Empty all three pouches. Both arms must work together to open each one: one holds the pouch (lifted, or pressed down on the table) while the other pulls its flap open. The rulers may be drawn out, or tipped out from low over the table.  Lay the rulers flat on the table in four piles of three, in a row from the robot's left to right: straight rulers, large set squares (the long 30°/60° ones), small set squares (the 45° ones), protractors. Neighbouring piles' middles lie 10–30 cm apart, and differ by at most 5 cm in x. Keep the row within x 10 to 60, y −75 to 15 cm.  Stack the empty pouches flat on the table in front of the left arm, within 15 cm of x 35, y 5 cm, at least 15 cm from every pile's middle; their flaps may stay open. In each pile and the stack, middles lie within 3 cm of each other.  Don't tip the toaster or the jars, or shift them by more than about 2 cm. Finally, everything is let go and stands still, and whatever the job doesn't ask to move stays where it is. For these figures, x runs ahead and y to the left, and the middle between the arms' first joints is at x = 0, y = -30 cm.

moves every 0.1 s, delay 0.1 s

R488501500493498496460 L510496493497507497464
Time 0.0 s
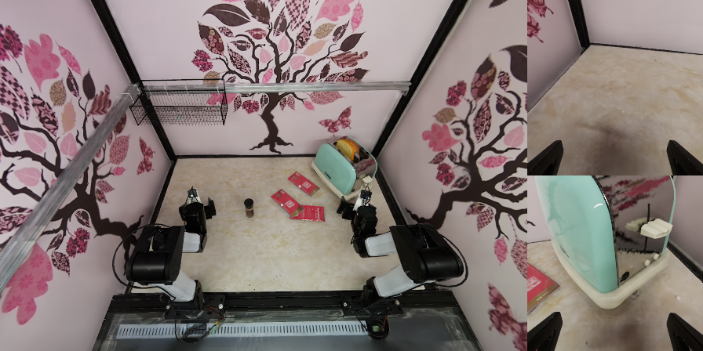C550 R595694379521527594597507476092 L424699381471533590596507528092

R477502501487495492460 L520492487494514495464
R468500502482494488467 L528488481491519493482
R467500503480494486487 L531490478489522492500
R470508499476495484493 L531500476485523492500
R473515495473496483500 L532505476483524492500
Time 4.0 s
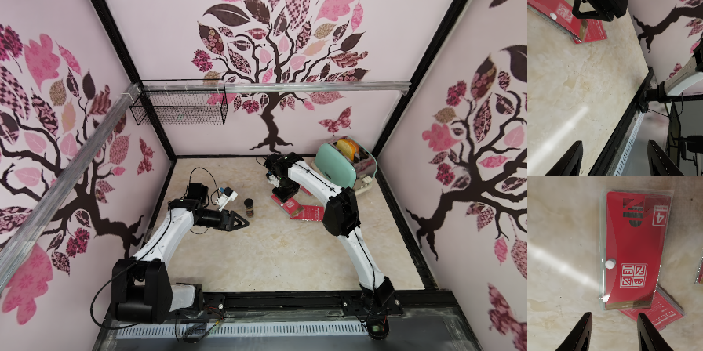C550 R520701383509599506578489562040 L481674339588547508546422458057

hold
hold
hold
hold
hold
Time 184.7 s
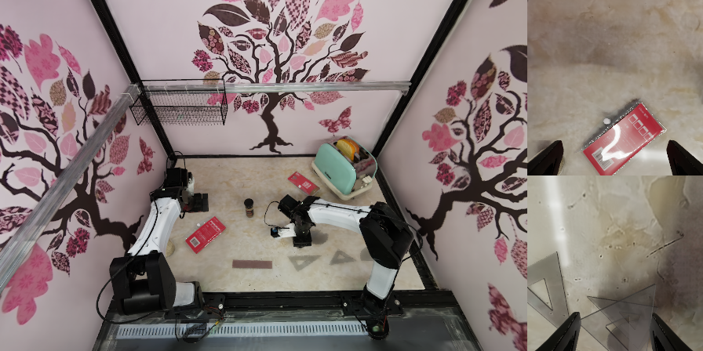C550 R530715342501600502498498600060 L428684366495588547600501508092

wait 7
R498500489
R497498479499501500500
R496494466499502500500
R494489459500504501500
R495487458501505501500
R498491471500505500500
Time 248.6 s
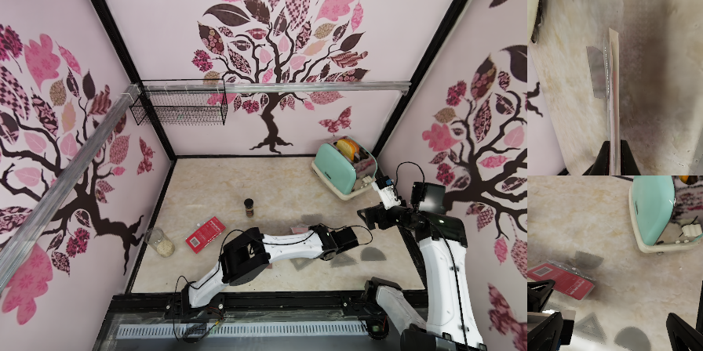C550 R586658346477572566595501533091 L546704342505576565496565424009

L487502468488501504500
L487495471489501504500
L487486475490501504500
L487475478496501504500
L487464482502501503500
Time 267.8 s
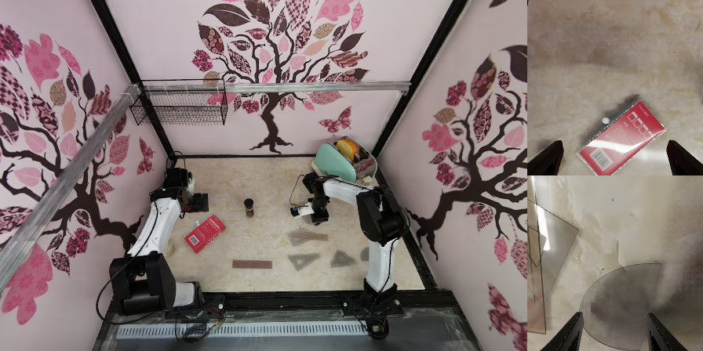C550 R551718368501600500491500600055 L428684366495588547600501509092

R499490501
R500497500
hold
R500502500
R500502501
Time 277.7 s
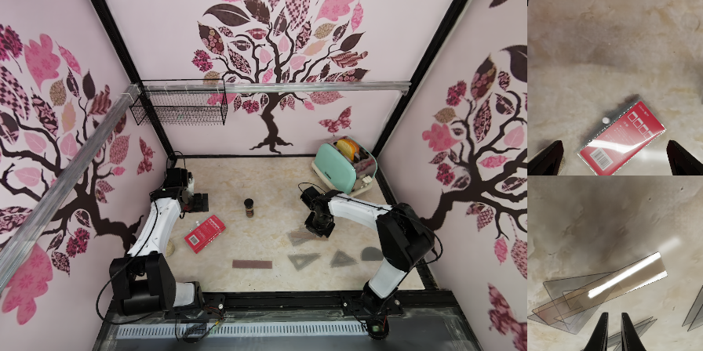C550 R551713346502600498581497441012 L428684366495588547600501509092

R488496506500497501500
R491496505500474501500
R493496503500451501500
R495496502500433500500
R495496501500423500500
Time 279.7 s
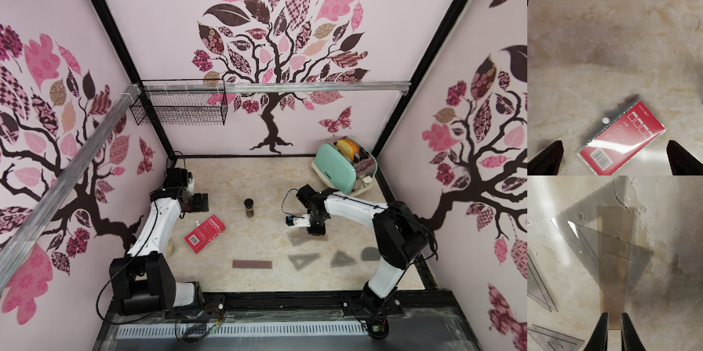C550 R545712350502600504511496599012 L428684366495588547600501509092

R499500497
R499500499
hold
hold
hold
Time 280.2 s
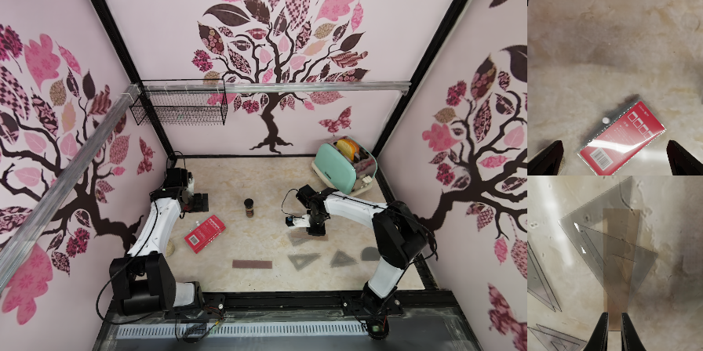C550 R545712349501600502511498599012 L428684366495588547600501509092

hold
R506503500500501500540
R513506499500501500540
R525512498500502500521
R536518496
R530520498
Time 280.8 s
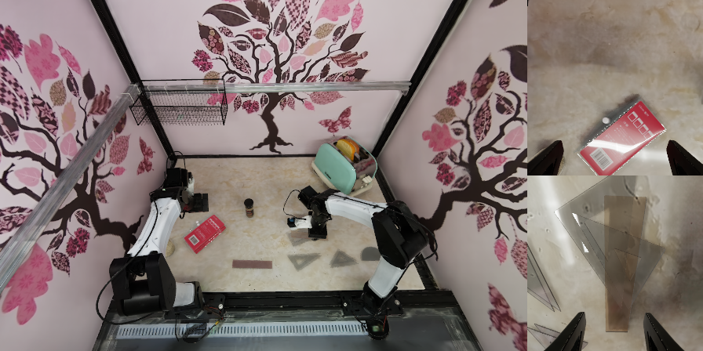C550 R549715347502600499512501599051 L428684366495588547600501509092

R516518502504499502500
R503513506505498502500
R500511506505498502500
R501510504504499501500
R503513501
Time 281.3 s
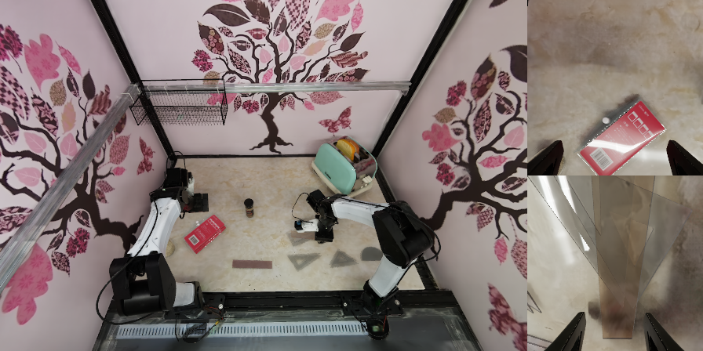C550 R554721348501600500514499599051 L428684366495588547600501509092

R503511499
R503509499
R504506499
R504505498
R504505498500499499495
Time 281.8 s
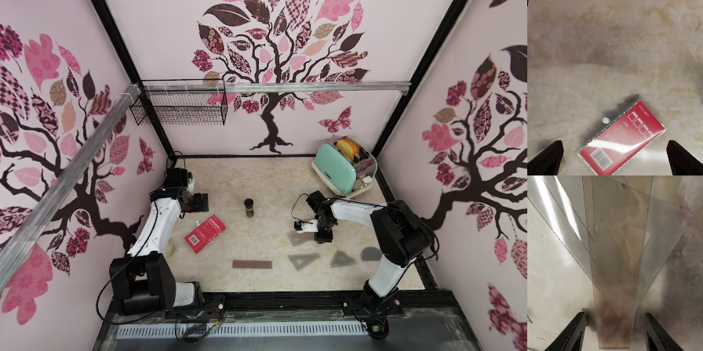C550 R554722348501600502514498599051 L428684366495588547600501509092

R504504498500499499495
R504504498500499499492
R503504498500500499492
R503504498500500499492
R503504498500500499492
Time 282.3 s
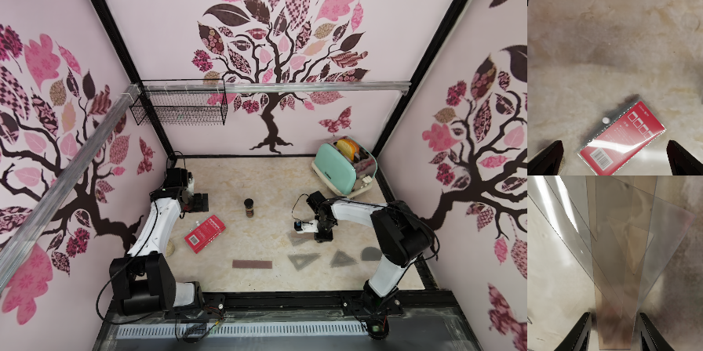C550 R554722348500600502513498599040 L428684366495588547600501509092

R504504498500500499492
R503504498500500499492
R503504499500500499492
R503504499500500498492
R503504499499500498492
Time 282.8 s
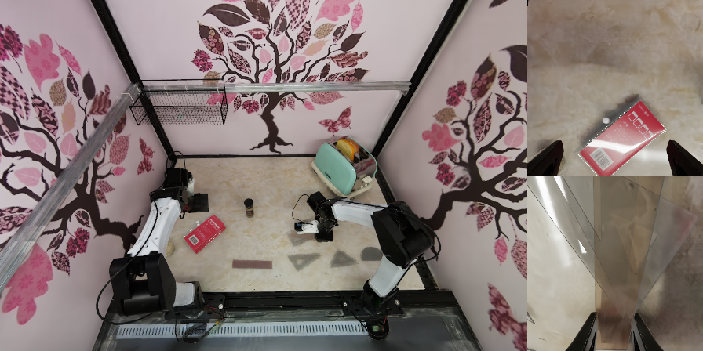C550 R554722347500600502512498599030 L428684366495588547600501509092

R503504499499500498495
R503504499500500499495
R503495500500500499506
R502486499
R502478499
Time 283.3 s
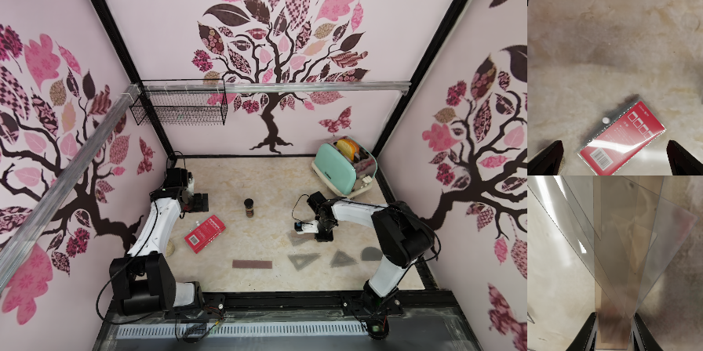C550 R554722347500600502512498599030 L428684366495588547600501509092

R502470499
R501471501
R498474505
R498480504
R498484504
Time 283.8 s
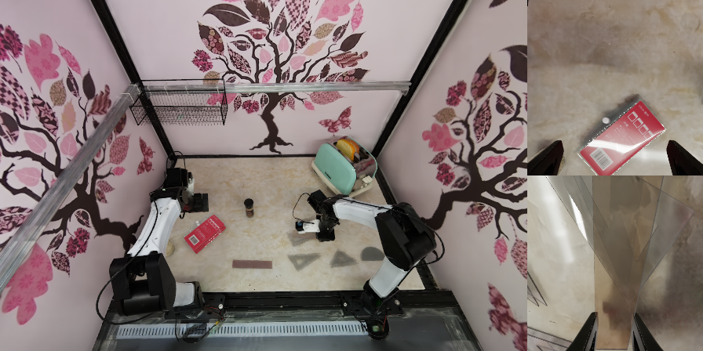C550 R555719346502600500512500599030 L428684366495588547600501509092

R498484505
R497484506
R497485506
R498490504
R500496501
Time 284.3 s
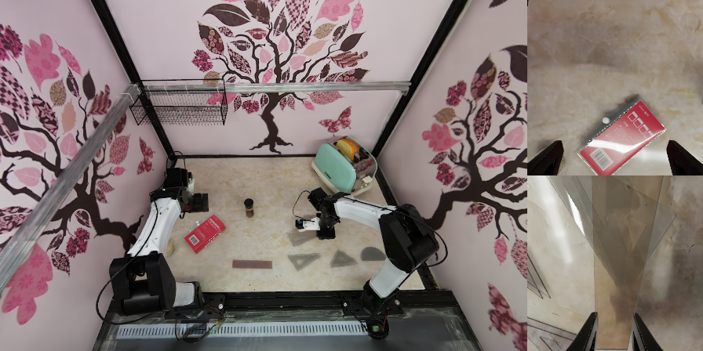C550 R554716347501600502512498599030 L428684366495588547600501509092

hold
hold
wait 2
R490500496500499500500
R480500491500498500500
R469499485500497500500
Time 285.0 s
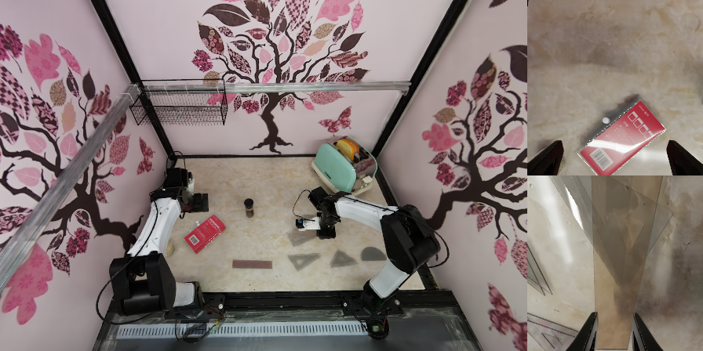C550 R555715347501600502512498599030 L428684366495588547600501509092

R460498481500497500500
R459498480499498500500
R460499481499499499500
R462502480498500499500
R463505478498500498500
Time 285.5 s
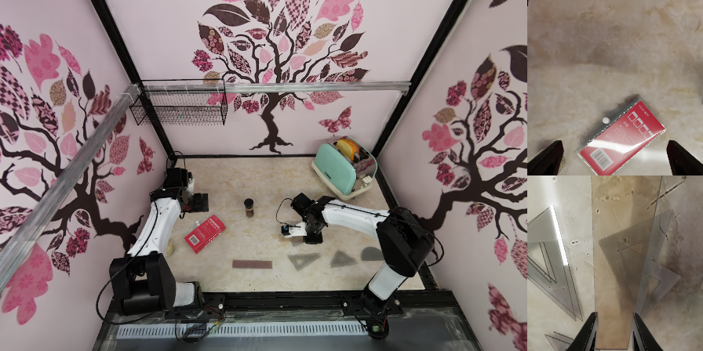C550 R538712341499600504503496600030 L428684366495588547600501509092

R463505478498500498500
R462504478
R462503479498501498500
R462503479498503498500
R462504479498504498500
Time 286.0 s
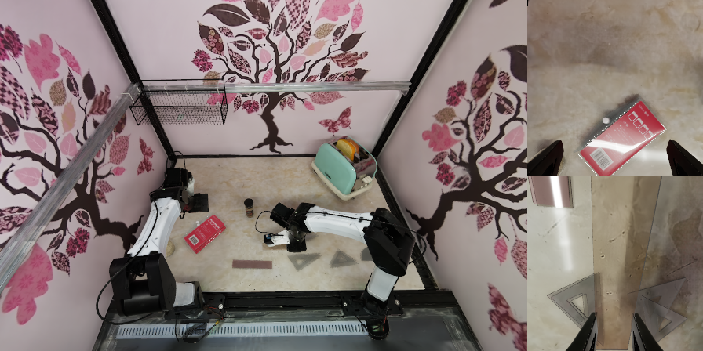C550 R521711333499600503498497600030 L428684366495588547600501509092

R463505478498504498500
R463505477499504498500
R463505477499504498500
R463505477499504498500
R467509480499505497500
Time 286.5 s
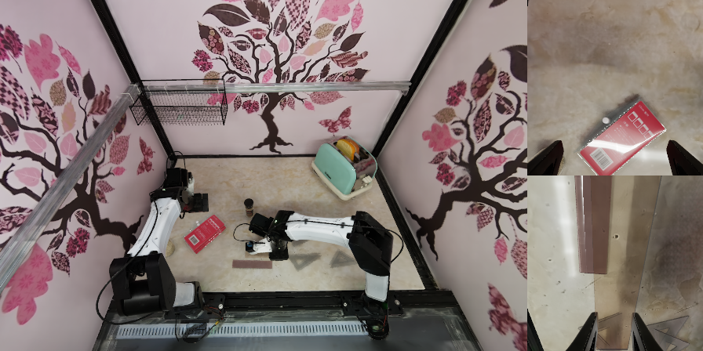C550 R504710325498600503498497600030 L428684366495588547600501509092

R473513483499505497500
R479516485498504496500
R488514489499503497500
R494517493499503497500
R498519495499502498500
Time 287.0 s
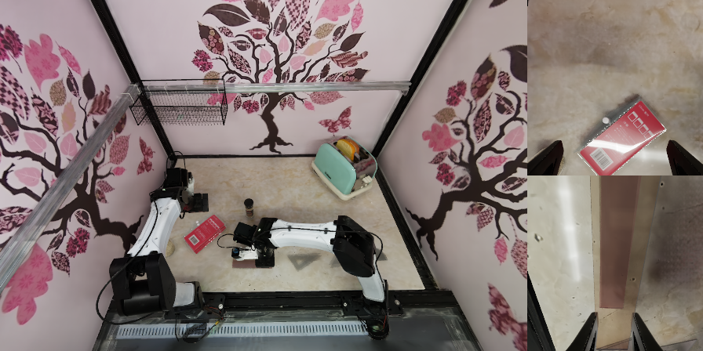C550 R494712320499600502500498600030 L428684366495588547600501509092

R498522496
R498523496
R499521496
R500522496
R500523495
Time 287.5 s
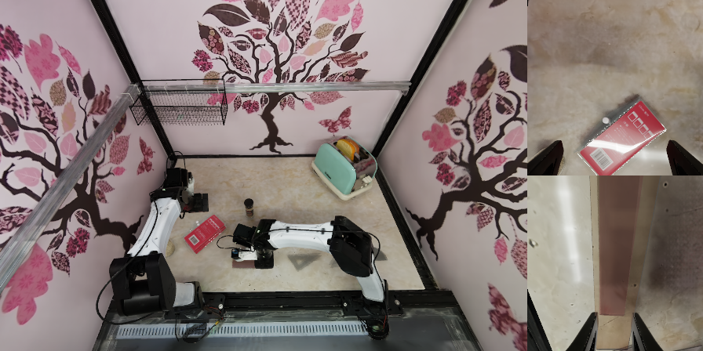C550 R494714320499600502501498600030 L428684366495588547600501509092

R500522495
R501522495
R500521495
R501519495
R501518495
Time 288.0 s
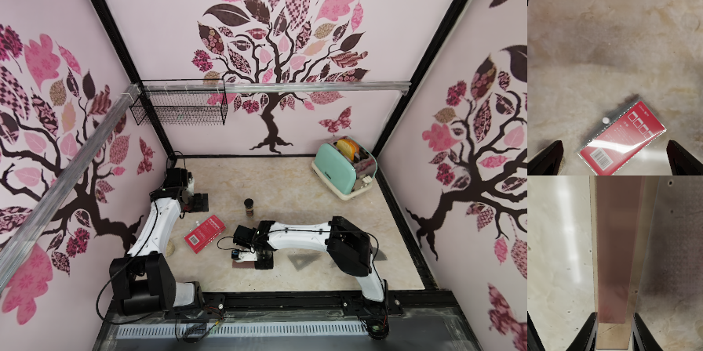C550 R493717320499600502501498600030 L428684366495588547600501509092

R501516495499501498514
R501516495499501498514
R501516495499501498509
R501516495
R502514495
